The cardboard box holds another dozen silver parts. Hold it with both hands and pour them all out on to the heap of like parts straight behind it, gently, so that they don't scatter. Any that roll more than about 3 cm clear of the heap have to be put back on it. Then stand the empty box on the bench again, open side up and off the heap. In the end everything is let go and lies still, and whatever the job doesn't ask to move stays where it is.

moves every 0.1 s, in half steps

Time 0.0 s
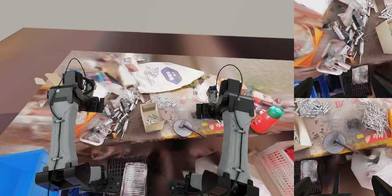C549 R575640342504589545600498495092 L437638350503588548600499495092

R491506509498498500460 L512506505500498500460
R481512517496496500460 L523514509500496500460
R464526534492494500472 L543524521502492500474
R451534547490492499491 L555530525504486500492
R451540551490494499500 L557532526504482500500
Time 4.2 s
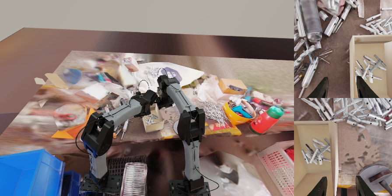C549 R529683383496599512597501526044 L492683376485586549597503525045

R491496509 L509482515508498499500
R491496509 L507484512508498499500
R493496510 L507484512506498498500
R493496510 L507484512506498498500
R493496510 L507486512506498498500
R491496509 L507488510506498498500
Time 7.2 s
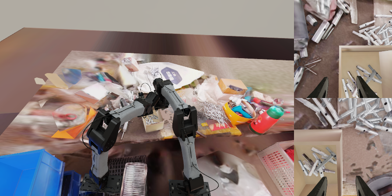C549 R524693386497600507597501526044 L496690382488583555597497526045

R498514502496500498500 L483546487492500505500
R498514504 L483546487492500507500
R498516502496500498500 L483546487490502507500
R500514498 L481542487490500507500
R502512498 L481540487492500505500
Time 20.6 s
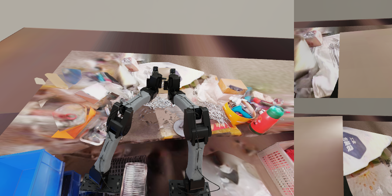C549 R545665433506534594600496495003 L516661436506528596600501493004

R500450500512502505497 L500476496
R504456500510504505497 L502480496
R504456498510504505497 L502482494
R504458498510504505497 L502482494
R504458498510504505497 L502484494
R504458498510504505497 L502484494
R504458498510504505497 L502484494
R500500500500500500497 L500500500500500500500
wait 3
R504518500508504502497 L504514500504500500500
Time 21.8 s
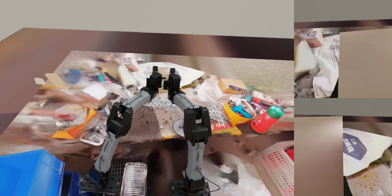C549 R544663434505532595600497495003 L516659436506527596600501494004

R508536500516506505497 L510530501508502500500
R506562492516506503497 L508546493512502503500
R505600480504504498497 L507582478507502508500
R506618474500504496497 L508600466505502512500
R510616473502506496497 L510598461505504512500
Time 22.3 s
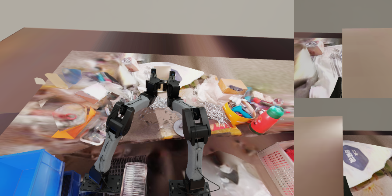C549 R543663433504511599600498496003 L514660436505508600600497495004

R514604475498506498497 L512586461501504514500
R517594479492508500497 L514578463495504514500
R521580481494508500497 L516564465495504512500
R521572483498508502497 L516554467499504510500
R521570481498508502497 L518552465499504510500
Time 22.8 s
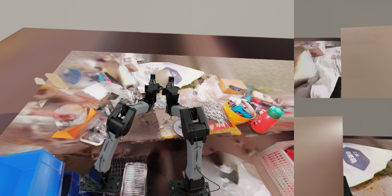C549 R542667430502503600600497498003 L513664433505501600600498495004

R521572481496510502497 L518556465499504510500
R521574481496510502497 L518558465499504512500
R521572483496510502497 L518560467497504512500
R523574483496510502497 L520564467497504512500
R523576481496510500497 L522566465497504512500
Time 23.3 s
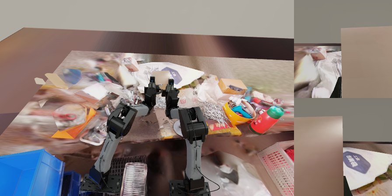C549 R541666427502494600600498498003 L512663430504491600600498496004

R525576482496510500497 L522568467497504512500
R525578482494510500497 L524570467497504512500
R523574483494510502497 L522568469497504512500
R523570483496510502497 L522564469499504512500
R523562485498510502497 L522556471499504512500
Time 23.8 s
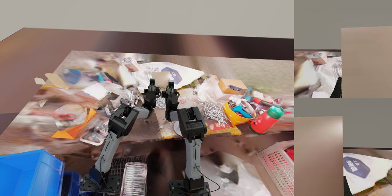C549 R541665425501483599600497498003 L512662427503481598600498496004

R525560488498510502497 L524554473499506512500
R525558492496510502497 L524546475497506512500
R524558494492510501497 L525540478497506512500
R524556498484510503497 L525532482491506511500
R524548500480510503497 L525522486487506511500
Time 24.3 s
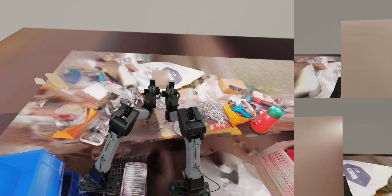C549 R541661424501477597600497498003 L512660426503476597600499497004

R526546502476510502497 L525522488483506509500
R526532498478510505497 L523506485484506505500
R526508494476510506497 L523488485480506503500
R525490492473510508497 L523468485476508500500
R523474483471510508497 L521454483474508496500
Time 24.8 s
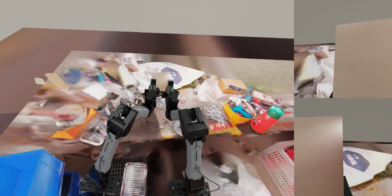C549 R541667425502498600600496498003 L512666427503496600600505497005

R519464479471510508497 L519444483474508494500
R514464475472510506497 L518450475474508494500
R506468472472508506497 L508460472474506492500
R500478466472508506497 L502466468484506493500
R496484462472508506497 L500470466495506492500
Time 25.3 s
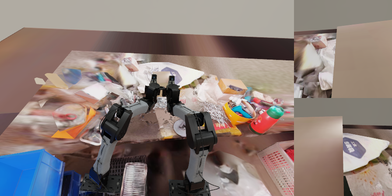C549 R542663420505523597600497496003 L513662424504515599600505495005

R494492462470506506497 L498476464500506492500
R490502461466504506497 L495486458500504494500
R494508468466504506497 L497496460498506498500
R496510474466504506497 L497500460496506500500
R501502484472506506497 L502490464496506500500
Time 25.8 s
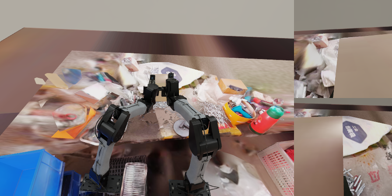C549 R539663413505547588600497496003 L511661421505515599600503495005

R502494492478506505497 L506480470498506498500
R506488500488506503497 L508474468
R508492504494506504497 L508476466
R510508505496508502497 L510488471496506500500
R512524501494508502497 L514500475496506500500
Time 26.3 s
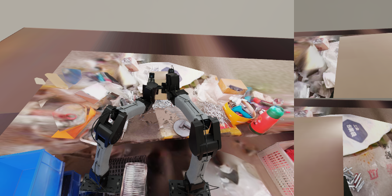C549 R538656413503550586600498497003 L509655419505514599600502495004

R514532499492508501497 L515508477496506500500
R514534497492508500497 L515510477496506500500
R514534499492508500497 L515510477496506500500
R514534499492508500497 L515510477496506500500
R514534499492508500497 L513510479496506500500
R514534497492508500497 L513510479496506500500
R514534497492508500497 L511508481496504500500
R512532499492508500497 L511506481496504500500
R512532499492506501497 L511506481
R512532499492506501497 L511506481
R512532499492506500497 L511506481
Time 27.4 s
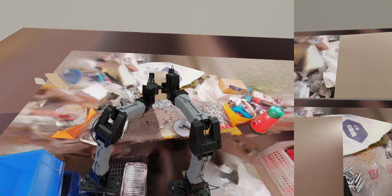C549 R538656413503550586600499497003 L509656419505514599600502495004

R512532499492508500497 L511506481
R512532499492508500497 L509504485
R512532499492506500497 L509504489
R512532499492506500497 L508504493
R512532499492506500497 L510504495
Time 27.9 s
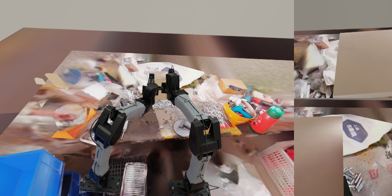C549 R538656413503550586600499497003 L509656418505515599600502495004

R512532499492506500497 L508504495
R512532499492506500497 L508504495
R512532499492506500497 L508504495
R512532499492506500497 L508504495
R510530499492506500497 L508504495
R510528499494506498497 L508502497
R510526501494504498497 L508500497
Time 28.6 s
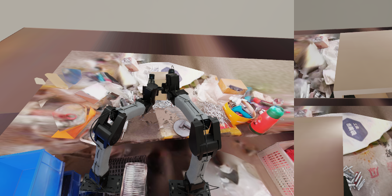C549 R538657412503551586600500496003 L510656417505516599600502495004

R510526501494504498497 L506500498
R510526501496504498497 L504498498
R508524500496504498497 L504500498
R508526500494504498497 L504500498
R510526501494504498497 L504500498
R508524500496504498497 L504500498
R508526500496504498497 L504500498
R510526501494504498497 L504500498
R508526500494504498497 L504500498
R508526500494504498497 L504500498
R508526500496504498497
R503526488486504499497 L502518496502502498500
R496528476478502501497 L502536492502502494500
R487526457468502500497 L494536472
R475508450468502502497 L481530459
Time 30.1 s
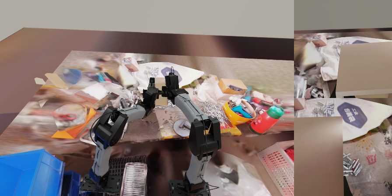C549 R539664405506566575600497494003 L510661413507515599600501493004

R463498444472502504497 L468516442
R458498441474502506497 L462502434500496498500
R463498454480502505497 L467504448
R463506452478500505497 L471504448
R461514447474500504497 L470506442
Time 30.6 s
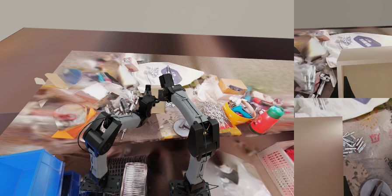C549 R533666392506581558600497494003 L504664399507516598600501493004

R463520450474500502497 L471510446
R461528449470500504497 L471520446498496500500
R461536447466498504497 L469534444494496502500
R468534464472498504497 L476534460494498502500
R475540476470498504497 L483530479490498501500
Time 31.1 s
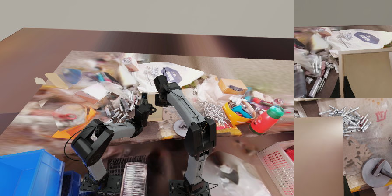C549 R528669381507591541600496493003 L500666387508518598600500492004

R483544483462500504497 L491526489488498499500
R487550487456498505497 L492538494474498502496
R488558493453496507497 L492552498462498504500
R488558499459496507509 L498560504458500505500
R494552506465498508500 L503562508457502507500
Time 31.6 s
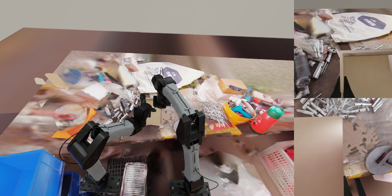C549 R526677378505599514600496495003 L497674384504540592600499496004

R496554506472500506500 L507568508455504507500
R498560506476498502500 L510578507451504507498
R504570502476498500500 L512590505450506505498
R508576497474498498500 L512594501448506505498
R510576493472498498500 L512592501448508503498
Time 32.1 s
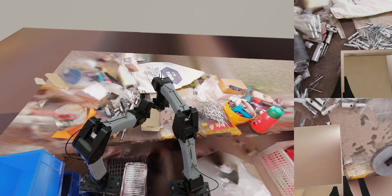C549 R524686378501600500600499495004 L496686383501566575600502497003

R510576493474498498500 L512588501450506503498
R510574493474500498500 L512580503454506501498
R513572491476500499500 L512574505456506501498
R513568489476500499500 L510566505462506500498
R513566487476498497500 L512560507466506498498
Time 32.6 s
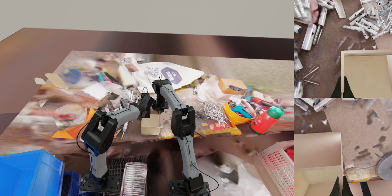C549 R524693379500600492600500494004 L496694382500583556600502497003

R513580481472498494500 L512568503468506500498
R516592475468498494500 L512574501468506500498
R516604471468498494500 L510592495472506502498
R516616467466498492500 L509610491474506502498
R518618465466498492500 L509612489476506502498
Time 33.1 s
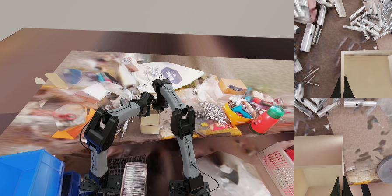C549 R524693381499600494600501495004 L496695384500586552600501497003

R518620461466498492500 L509612485476506502498
R519612455464498492500 L507606480476506502498
R517604453462498492500 L507602480474504504498
R515576459472498494540 L509586481478504501540
R512554465482498497540 L511570485484504497540
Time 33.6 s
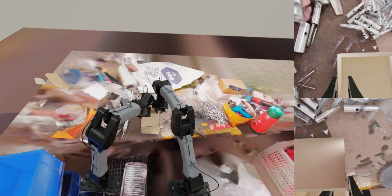C549 R524697382498600495600501494032 L497698384502586550600501495030

R515536459486498497527 L505544486488502497532
R515514455490498495508 L499520486492500500510
R515474453504496494500 L497492480494500500500
R515452453516496493500 L496464476498500502500
R522432443523496489500 L489424477504498500500
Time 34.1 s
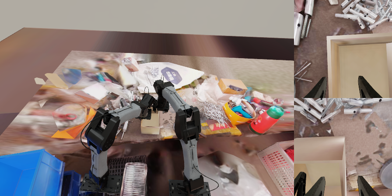C549 R524690381495599509600506493050 L498697378504589546600500492051

R526424437525496486500 L481394485512496499500
R548430437525498484500 L462380496516494499500
R570440440525500482500 L448376503518494499500
R594464446521500479500 L427390513518492501500
R605482452519500479500 L410406522518494501500
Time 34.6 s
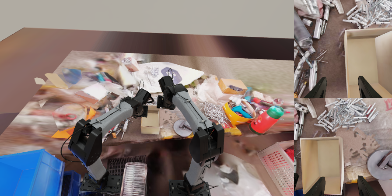C549 R530665374494591542599509493050 L491676372506586551600498492051

R595516462507498476500 L422436527514494503500
R572542468495496478500 L444466523510498505500
R550560473487494479500 L465490516504500506500
R544564475483494481500 L467498516
R542558475485496481500 L465500514
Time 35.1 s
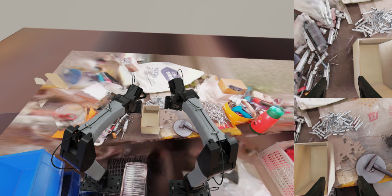C549 R539661373497586552600507493050 L483669374505583556600498493051

R542552475489496483500 L463500512
R536554474487496483500 L469502510
R532558474483496483500 L475506510
R525560478479496485500 L479508509
R525562478479496485500 L479508509
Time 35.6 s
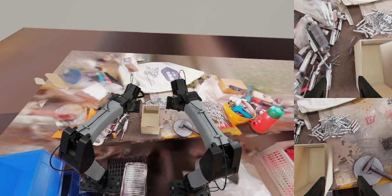C549 R541660372498584555600507494050 L482668374506582556600498493051

R523562479479498485500 L477508511
R523562477479498485500 L477510511
R523562477479498485500 L477508511
R521562477479498485500 L479510509
R521562477479498485500 L479508509
R521562477479498487500 L479508509
R521562477479498487500 L479508509
R521562477479496487500 L479508509
R521562477479496487500 L479508509
R521562477479496487500 L483508509
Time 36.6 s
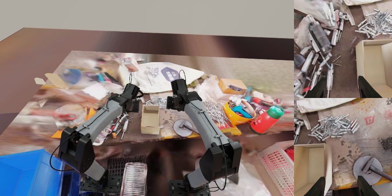C549 R541660373498584555600506494050 L480668375505583556600499494051

R521562477479498487500 L490508505
R521562477479498487500 L494508504
R517552481483498487500 L496508504
R517548483483498489500 L496508504
R517548483483498489500 L496508504
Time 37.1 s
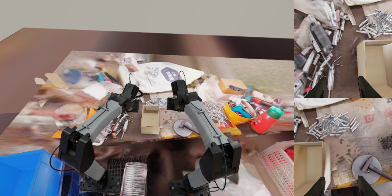C549 R542661372499585553600505494050 L480668375504583556600499494051

R515546483483498489500 L496508504
R515546483483498489500 L496508504
R515546483483498489500 L496508504
R515546485485498489500 L498508504
R515546485485500489500 L498508502
R515546485485500491500 L500508502
R515546485485500491500 L500508502
R515546485483500491500 L500508502
R515546483483500491500 L500508502
R515546485485500491500 L500508502
R500500500500500500500 L500500500500500500500
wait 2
R502506496
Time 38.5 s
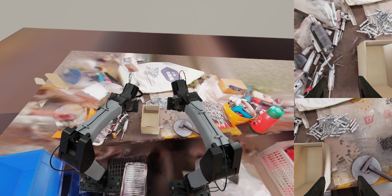C549 R542661372499584554600505494050 L479668375504583556600499494051

R502510498
R502510498
R502510498
R502510498
R502510498
R500508498
R500508498
R502508498
R502510498
R500510498
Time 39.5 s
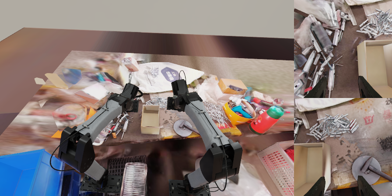C549 R542660372499584555600505494050 L479668375504583556600499494051

R502510498
R502510498
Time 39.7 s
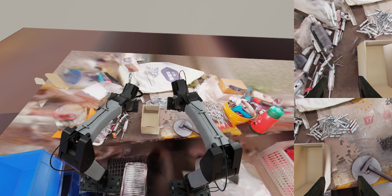C549 R542660372499584555600505494050 L479668375504583556600499494051

done
